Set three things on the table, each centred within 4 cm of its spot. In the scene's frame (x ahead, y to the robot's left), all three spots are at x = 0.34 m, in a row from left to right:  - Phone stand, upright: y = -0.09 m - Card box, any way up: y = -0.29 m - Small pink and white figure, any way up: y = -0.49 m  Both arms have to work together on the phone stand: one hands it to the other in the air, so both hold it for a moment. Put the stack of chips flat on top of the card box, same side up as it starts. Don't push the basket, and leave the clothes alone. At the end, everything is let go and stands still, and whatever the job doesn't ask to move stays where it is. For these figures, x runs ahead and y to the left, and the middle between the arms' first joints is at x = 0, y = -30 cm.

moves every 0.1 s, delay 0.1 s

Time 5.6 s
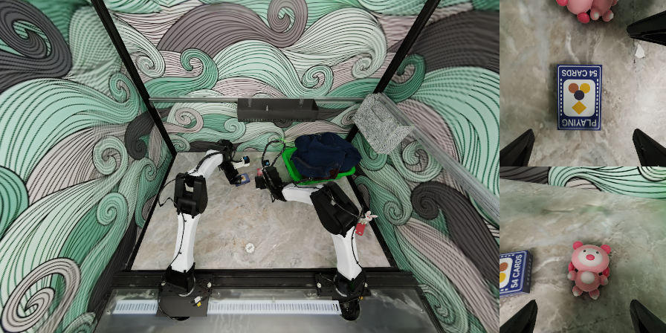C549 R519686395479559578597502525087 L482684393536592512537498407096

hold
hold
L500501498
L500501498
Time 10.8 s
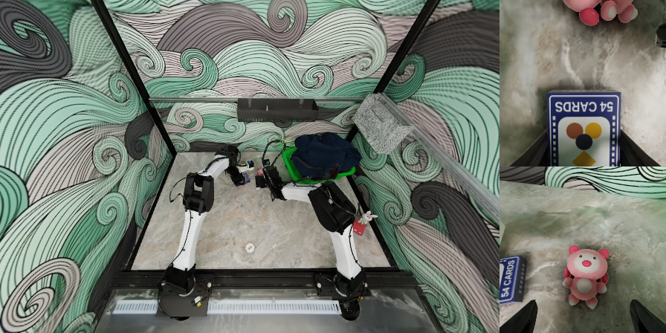C549 R519689399480558579597502524087 L488698397538592512536497407060

R495506522
R494505517
R493504514
R495504511
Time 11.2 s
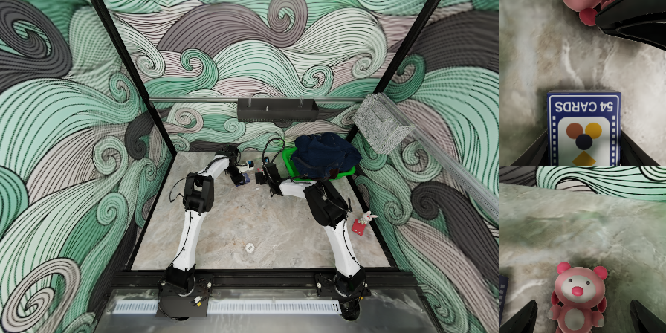C549 R519692406480558579597502523087 L488698397538592512536497407060

R496503510
R497501508
R496500509
R496500509
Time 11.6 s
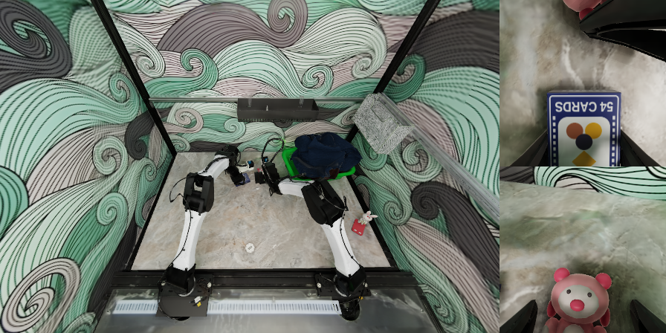C549 R519694409480559578597502524087 L488698397538592512536497407060

R495501510
R496501508
R497500505
R498498503
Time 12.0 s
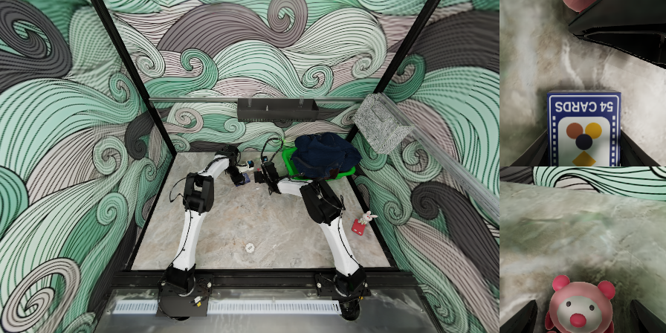C549 R518695410480559578597502524087 L488698397538592512536497407060

R498497503
R498497503
R498496503
R498497503
R499498502
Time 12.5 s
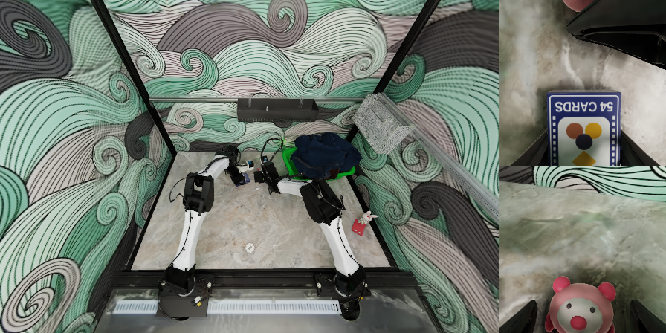C549 R518695411480558578597502524087 L488698397538592512536497407060

hold
hold
hold
R500500500500500499460
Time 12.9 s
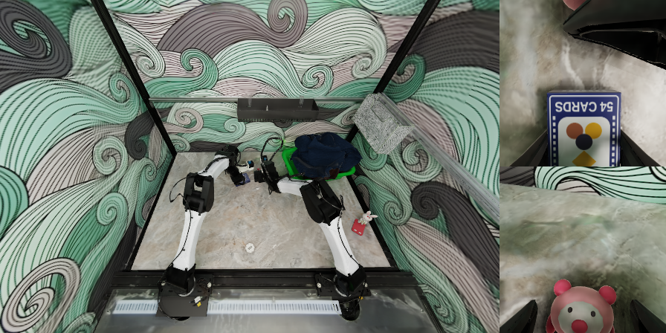C549 R518694411479558579597502524087 L488698397538592512536497407060

R500500500500500500460
R500500500500500500460
R500500500500500500460
R500500500500500500460
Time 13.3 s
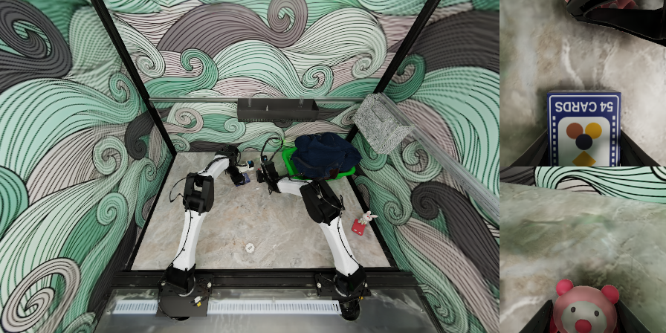C549 R518695411479559578597501525058 L488698397538592512536497407060

R500500500500500500460
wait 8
R501491497 L498491498
R502481493 L497482497
R510476482 L502476487500498500490
R518471471 L506471478500496500490
R522466466501499500490 L510466471500495500490
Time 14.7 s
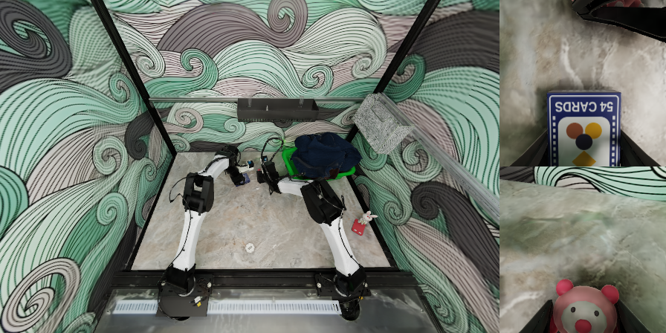C549 R519694408480560577597501525058 L488697396537592511537496407060

R523466468504498502490 L517466471502492500490
R524469470505498503490 L522467474505488499490
R526474469506497503490 L523470475507485499490
R518476478506498503490 L518471486508486498490
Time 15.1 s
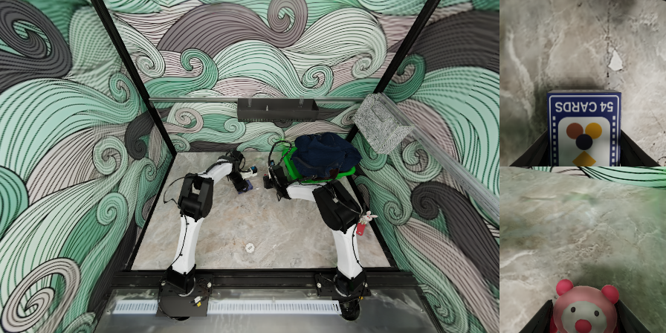C549 R528691396481563575597500525058 L492695381534594507542491410060

R517475478507497504490 L518473489509485497490
R517475477508497504490 L518475489509484497490
R523478470507497504490 L520478482508482498490
R517478478507498504490 L519477488508485498490
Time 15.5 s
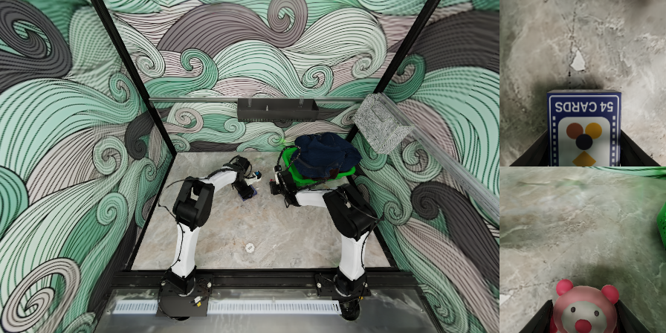C549 R536691386479564574596500527058 L498694371531594512553493415060

R516478479507497504490 L521477489509485497490
R517480476507497504490 L519480489509484496490
R523483469507497503490 L519483483508482497490
R518483476507497503490 L518481489507485497490
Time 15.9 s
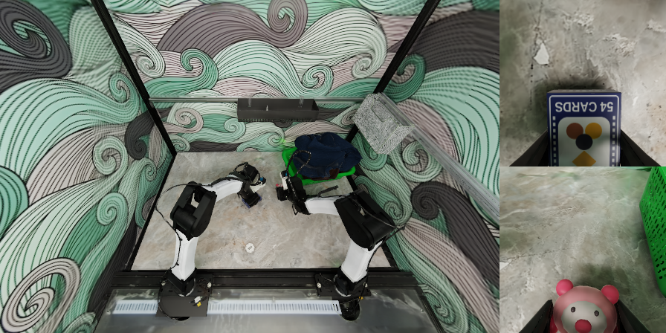C549 R544690377478563574596500528058 L504695362528595516562495422060

R517484478507497503490 L517484495508487496490
R518486476507496503490 L513488500508487496490
R521490471506496503490 L510492498508488496490
R517490476506497503490 L510490501507490497490
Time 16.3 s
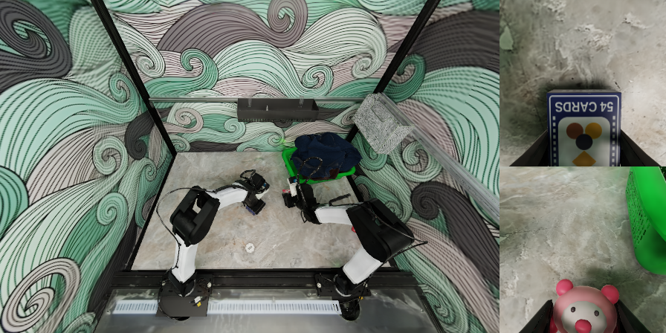C549 R551690368477562575596500529058 L509697355526594520570496429060

R511492483506497503490 L508492503506493497490
R507495486506497503490 L505495505504496498490
R507497487506497502490 L502497506504497498490
R506497488506497502490 L501499505503498498490
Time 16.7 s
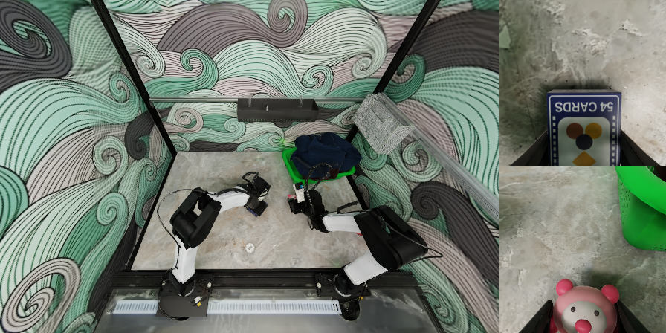C549 R557692362476562574595501530058 L511697354527593524574497432060

R504494492506497502490 L501500505503498499490
R501490496506498503490 L500500503
R498491498506498503490 L499499503
R498494499506498503490 L499499502
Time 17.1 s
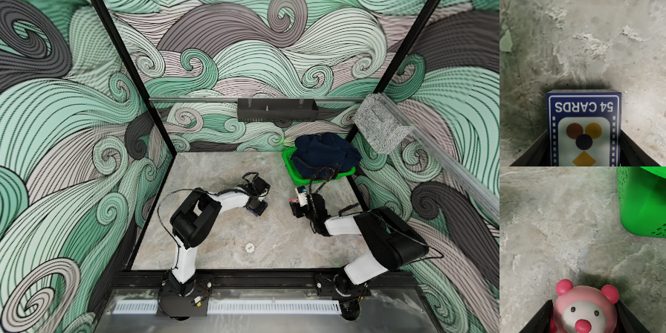C549 R559694359475562574595501531058 L511698355528593526574497433060

R498498499505498502490 L499499502
R499502498504499502490 L499499502
R499505497503499501490 L499499502
R499502496503499501490 L499499502
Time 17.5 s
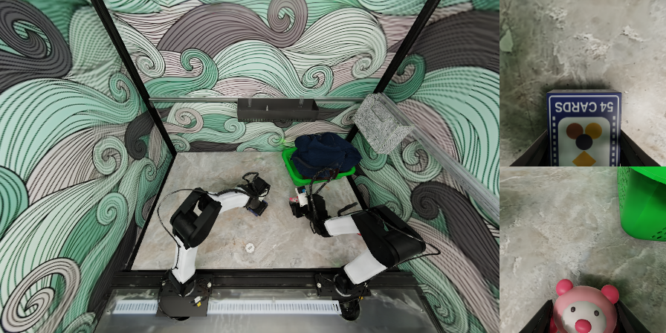C549 R559694360474560576595501532058 L511698355527592526574497433060

R499499497503499501490 L499499502
R500499495 L499499502
R500499495 L499499502
R500499495 L499499502
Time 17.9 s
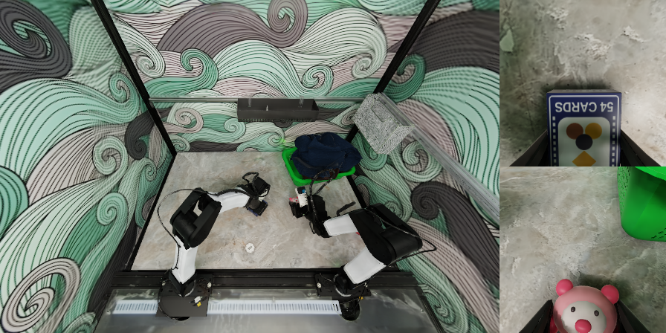C549 R559694360473559576595501532058 L511698355527592527575497433060

R499499495
R499500496
R499500497
hold
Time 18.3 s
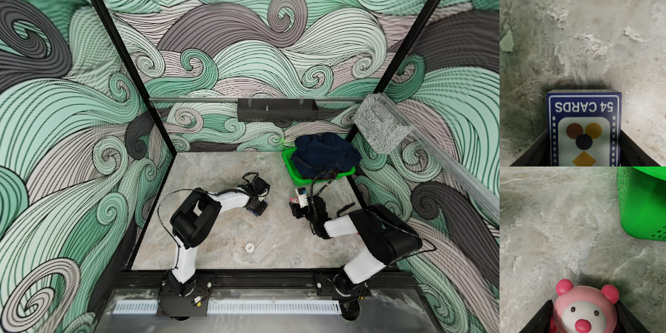C549 R559694359473557577595501532058 L511698355527592527575497433060

hold
hold
hold
R500500499499500500528 L499499502501500500526
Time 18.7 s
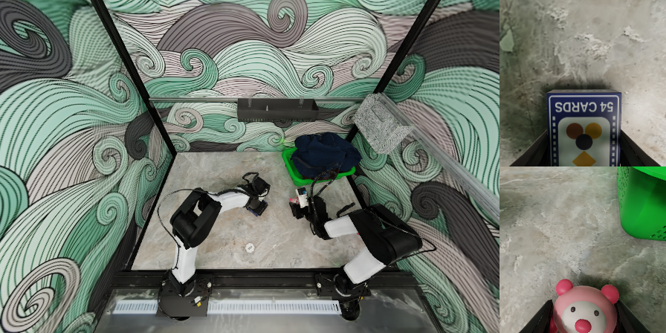C549 R559694359473557577595501533058 L511698355527592527575497433060

R500500499499500500528 L499499502501500500526
R502492495499500500525 L498490500501500500522
R503483491 L498478499
R507466482 L494467483500503500500
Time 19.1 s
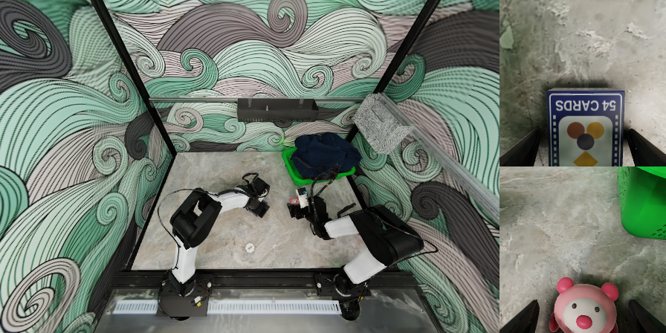C549 R559693358472557577594501533084 L511698355527593527575498434085

R511456475 L489456467499505500500
R516465471498501499500 L487460456499508501500
R521482471495503499500 L487471451497510502500
R523501470491504497500 L487484451495511504500
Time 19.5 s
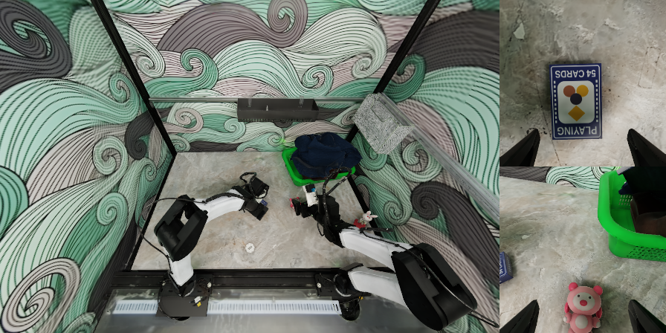C549 R561674353471549582594501533084 L508688346528592527572498431085

R518510476490503497500 L489493463495509504500
R522511478494504498500 L490493462496510503500
R529513478497505499500 L490491459496510502500
R537515475498506499500 L488490452496512503500
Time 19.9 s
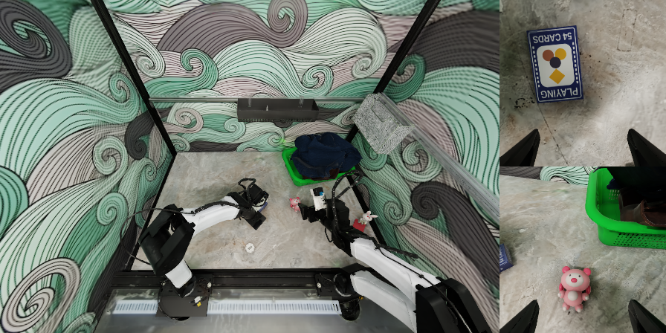C549 R568673346475552582596501529084 L504686335526594522567499426085

R526509482499504500500 L492489463497510502500
R524506483500503500500 L491491463497510502494
R526506482501503500500 L489493460496510503494
R533511477501504500500 L487494452495511504500
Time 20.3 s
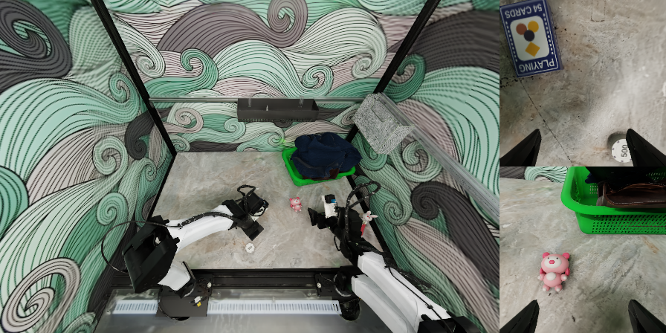C549 R578675340481549585598501521084 L501684323527594519560499420081

R523508482 L490493462496509503500
R520508482500500500496 L490495464496509503500
R521511479499500501500 L488499463495508503500
R529510475500502501500 L487500457495509504500
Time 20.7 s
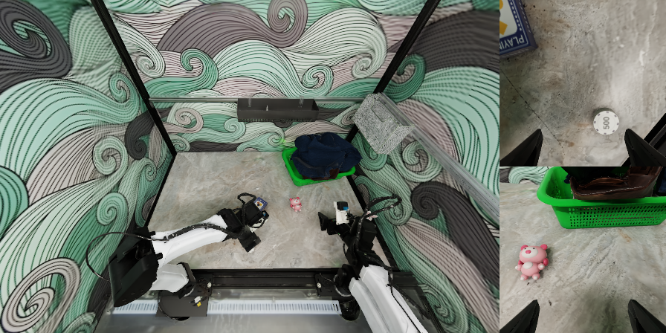C549 R590676335489545589599499513083 L499682312526595515552499415079

R517509481 L489499466496507503500
R513510481499497502500 L493501478496504502500
R513510480501496502500 L495506486497501502500
R524509476502500502500 L496509487497501502500
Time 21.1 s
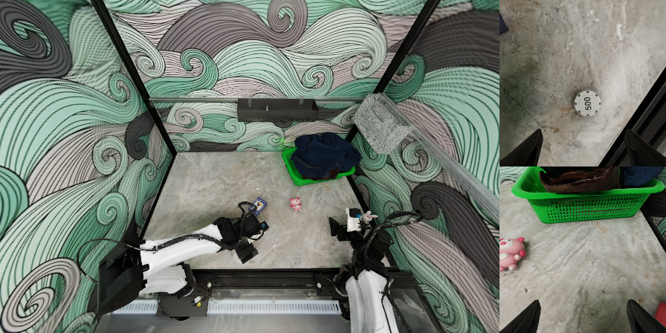C549 R601678329497544590600498504081 L496683303525596512546499411079

R513506483502496502500 L498507490
R509506485503494502500 L500502495
R512503485504494502500 L502498498
R524501481506498501500 L502498498
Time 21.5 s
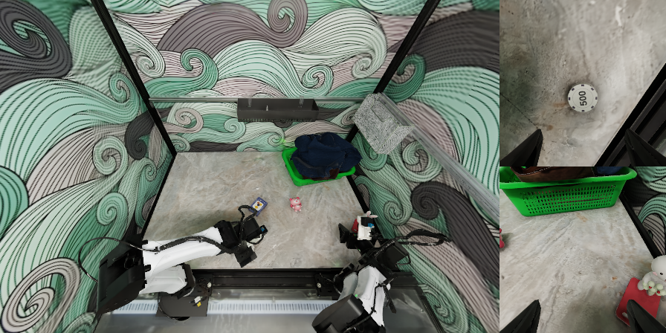C549 R610681322502543590600500497081 L495686301523597510546498411079

R517495488506496499500 L501498498
R518491490508495496500 L501498498
R521491489509496495500 L501498498
R528495485508499497500 L501498498
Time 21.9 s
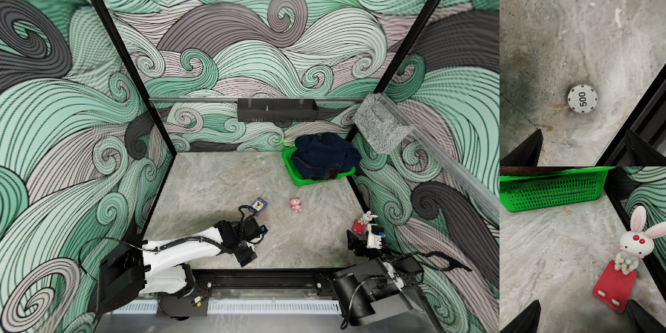C549 R619684315506542591600501493081 L495686301524597510546498411079

R519497489507498499500 L501498498
R515497497507497497500 L500498499
R512498502507498498500 L500498499
R514499504507499500500 L500498500
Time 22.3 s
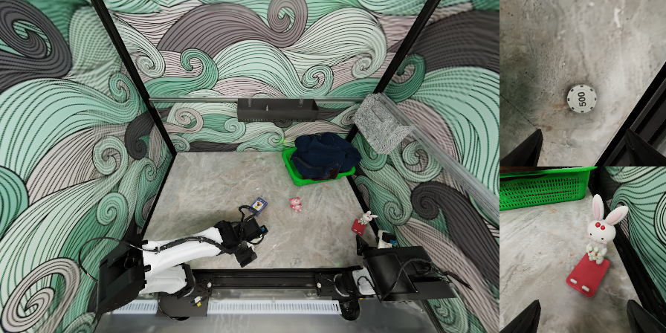C549 R627686311509539592600500490081 L495686300524597510546498411079

R513497504506500500500 L500498500
R510495507506500500500 L501498500
R507494510505500500500 L502497500
R503497511505499503500 L502497501
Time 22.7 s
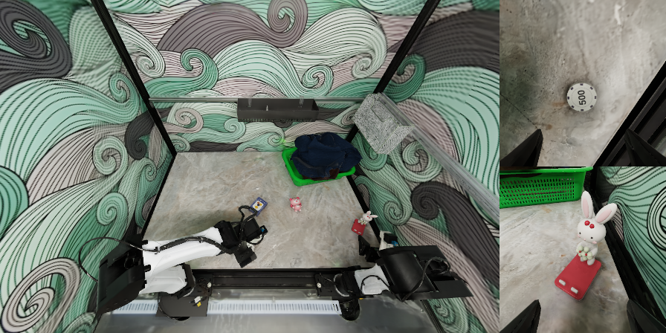C549 R631687312511536592599496490081 L495686300523597510546498411079

R498501512504499506500 L502498501
R499502511503500506500 L501499501
R498503510502500506500
R500503507501501505500
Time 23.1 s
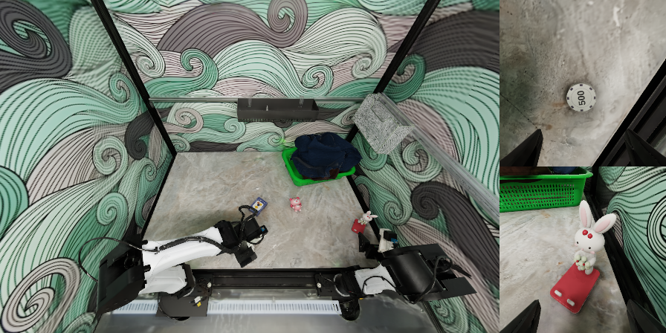C549 R631686315510534594600496491081 L495685300523597509546498411079

R500503504500501505500
R500504502500501505500
R498505501499501506500
R497506501499501506500
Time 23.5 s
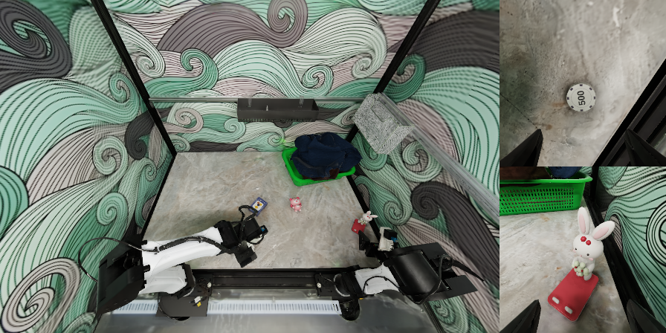C549 R632686316510532594599495491081 L495685300523597510546498411079

R496506501499500506500
R497505500499500505500
R498504500499500504500
R499502500
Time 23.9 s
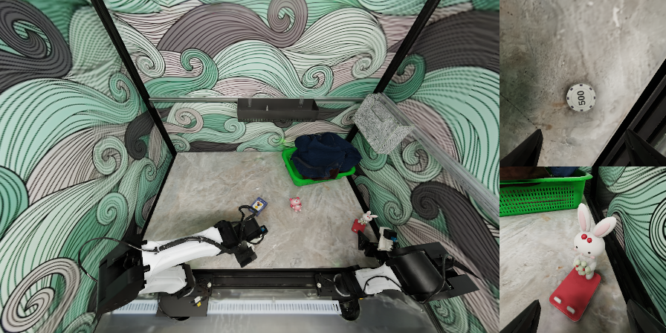C549 R632687317509533594600498491081 L495685300523597510546498411079

hold
hold
hold
hold
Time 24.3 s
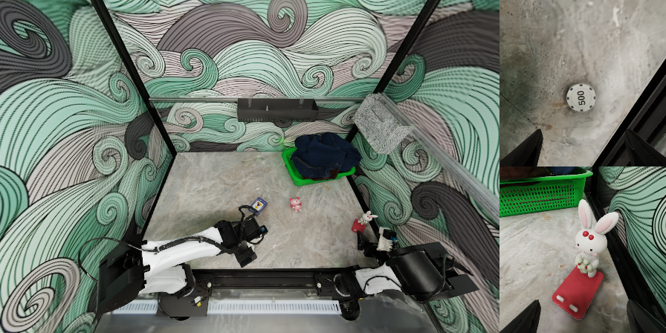C549 R631687317509533594600501490081 L495685300523597510546498411079

R502499500
R502498500
hold
hold
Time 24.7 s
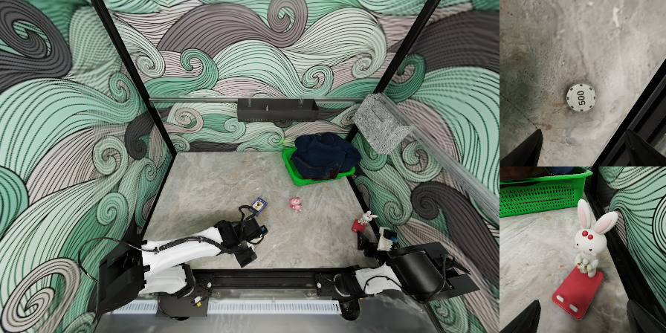C549 R631687317508534594600502490081 L495685300523597510546498411079

hold
hold
R502500506
R504502512
R507506523 L503507502
